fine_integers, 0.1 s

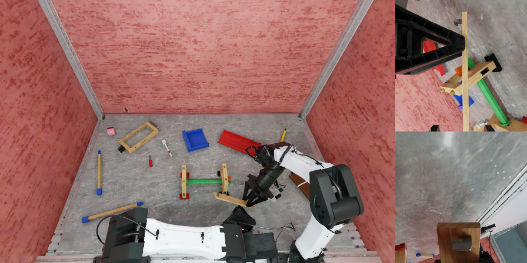R 199 -152 96, -43 52 -74, -90 -24 36, 27. L 138 -95 162, 76 -20 -61, -45 52 -73, 33. Camera -101 51 885, 63 -2 -77, -1 -100 1
19920,-15177,9571,-21287,18658,10840,2729,13787,-9524,16207,-10364,21047,-7556,3308

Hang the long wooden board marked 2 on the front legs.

19265,-15004,10436,-21212,18708,11196,0,13775,-9547,16217,-10400,21035,-7571,3216
